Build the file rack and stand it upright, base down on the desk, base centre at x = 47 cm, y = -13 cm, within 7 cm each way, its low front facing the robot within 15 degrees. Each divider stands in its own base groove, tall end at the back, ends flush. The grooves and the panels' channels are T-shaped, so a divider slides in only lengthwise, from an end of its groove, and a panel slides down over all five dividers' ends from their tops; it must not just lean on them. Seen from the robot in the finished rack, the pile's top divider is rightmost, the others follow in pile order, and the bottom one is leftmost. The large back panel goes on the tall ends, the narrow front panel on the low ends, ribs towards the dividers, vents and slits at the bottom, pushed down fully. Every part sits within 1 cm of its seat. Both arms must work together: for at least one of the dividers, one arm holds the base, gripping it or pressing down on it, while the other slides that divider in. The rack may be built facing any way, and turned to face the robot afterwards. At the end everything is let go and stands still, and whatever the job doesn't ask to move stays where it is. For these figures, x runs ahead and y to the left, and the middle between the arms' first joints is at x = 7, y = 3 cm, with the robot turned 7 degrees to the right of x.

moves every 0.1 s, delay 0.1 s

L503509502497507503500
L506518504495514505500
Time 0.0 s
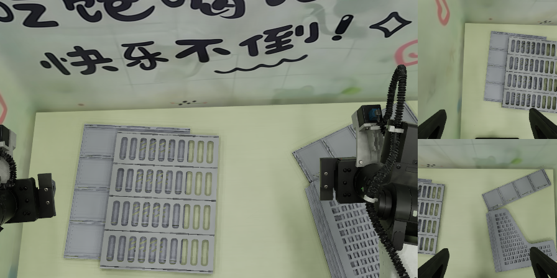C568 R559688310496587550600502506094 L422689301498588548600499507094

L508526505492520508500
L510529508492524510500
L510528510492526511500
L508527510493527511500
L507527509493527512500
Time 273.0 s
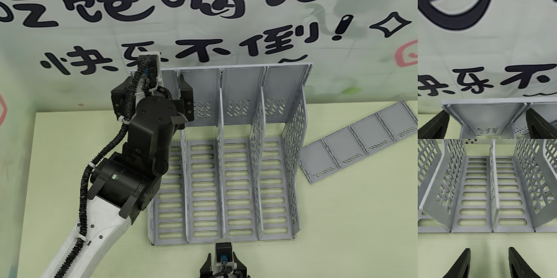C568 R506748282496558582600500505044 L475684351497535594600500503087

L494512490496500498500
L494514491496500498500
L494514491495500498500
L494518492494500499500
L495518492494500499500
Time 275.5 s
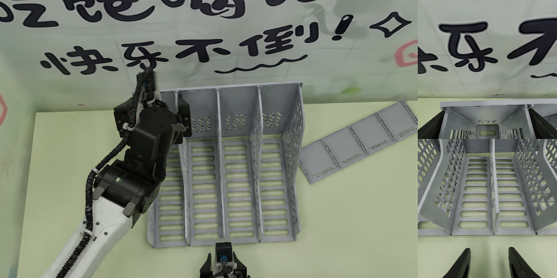C568 R506748282496558582600500505044 L474700349498545589600497504087

L499504498498500501490
L500499500500500500490
L500499500500500500514
L500499500500500500508
L500499500500500500506
L499495501
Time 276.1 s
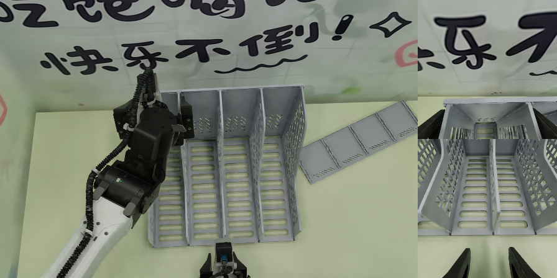C568 R506748282496558582600500505044 L475701348500547588600496503093

L499492502
L499492502
L499492502
L499493502
L499493502
L499493502
L499493502
L499493502
L499494502
L500496501
L500498501
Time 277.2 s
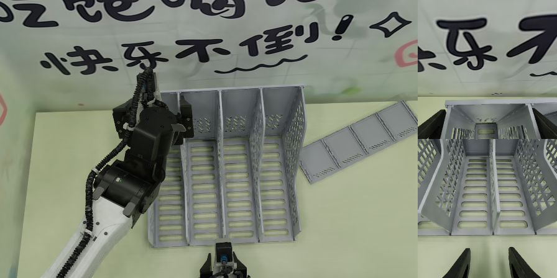C568 R506748282496558582600500505044 L474700348499546589600496503093

hold
hold
hold
R503510500505500500500 L501491492
R505521500509500500500 L501483483
R508529501511500499500 L501475475
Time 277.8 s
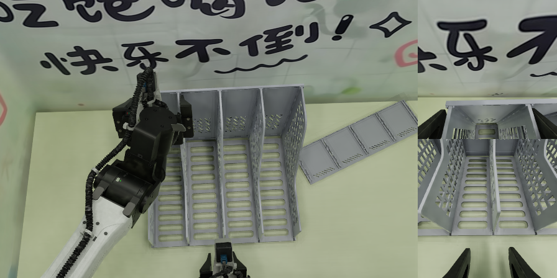C568 R506750282496557582600499505044 L474700348498546589600497503093

R508530503512500501500 L500468468
R502520507510501505500 L496463462
R497513510508501507500 L491465460
R495507510506500507500 L488475464
R497503507504500504500 L488482468
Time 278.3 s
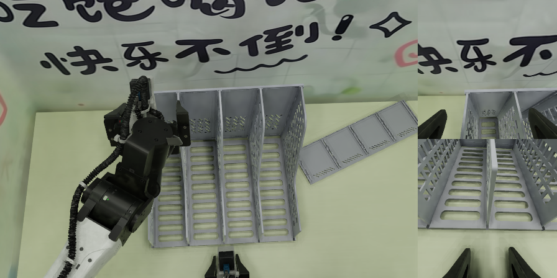C568 R508760282496550586600497506044 L473688339498543590600498503093

R502501505503500501500 L491488472497500499500
R504501503 L492492474496500499500
R507502503 L493492477497500499500
R508502503 L495491479
R509503502502501498500 L496492481
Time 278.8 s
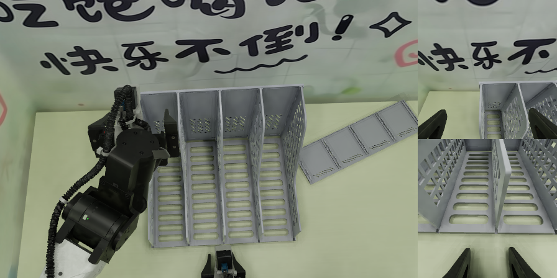C568 R506760283493548587600501507044 L469682332497544590600499504093

R507502502 L497493483
R504501501 L497493483
R503501501 L497493484
R503501500 L497493483
R502501500 L498494485499501497500
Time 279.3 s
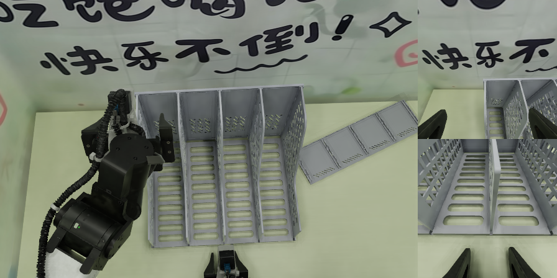C568 R507761284494547588600500507044 L467680330496545589600499504093

L499496487
L501498490
L501499491
L501499491
L502498492
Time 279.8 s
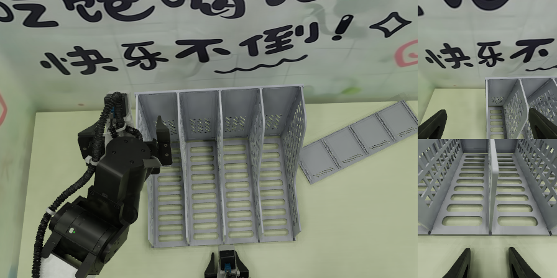C568 R508761284494547588600500507044 L466679328496545589600499505093

L503499494
L503501497
L503502500
L502502500
L502501501
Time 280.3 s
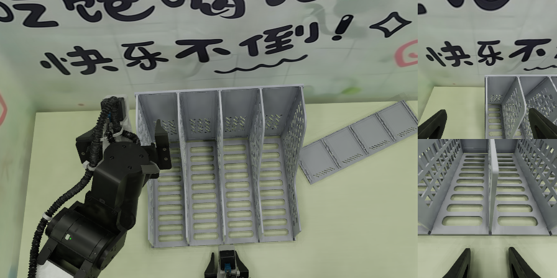C568 R508761284494547588600500507044 L466678326497545589600497505093

hold
hold
hold
hold
hold
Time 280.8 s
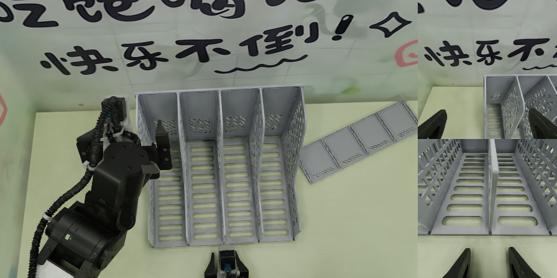C568 R508761284494547588600500507044 L467678326498546589600496504093

R500500507
R499500513
R498501519
R494501519
R491501519498497501500
R489501519498496501500
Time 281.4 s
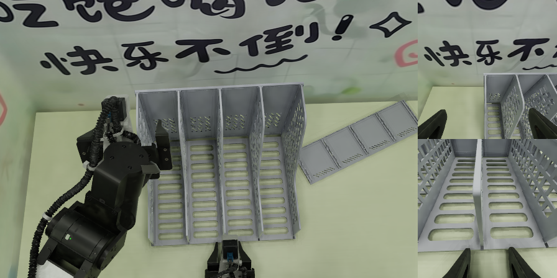C568 R510761290499545589600498502044 L467678326498546589600496504093

R489501519498496501500
R488501520498495501500
R487501520498495502500
R486501520497494502500
R485501521497494502500
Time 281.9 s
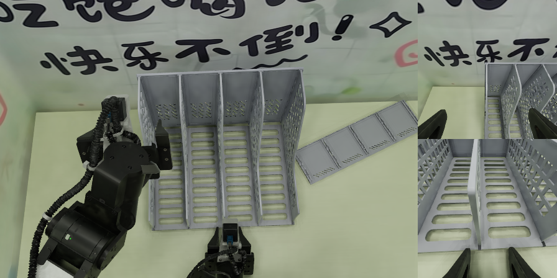C568 R510761299501545589600498500044 L467678326498546589600496504093

R484501521497494501500
R484501522498494501500
R484501522498494501500
R485501522498494501500
R485501522497494501500
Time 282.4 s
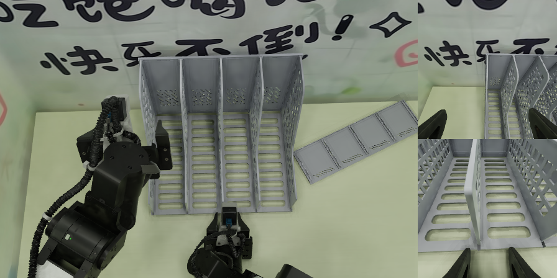C568 R510761307501545589600498499044 L467678326498546589600496504093

R484501521497494501500
R484502521498494501500
R483502518498494501500
R482502517498494501500
R482501517498495501500
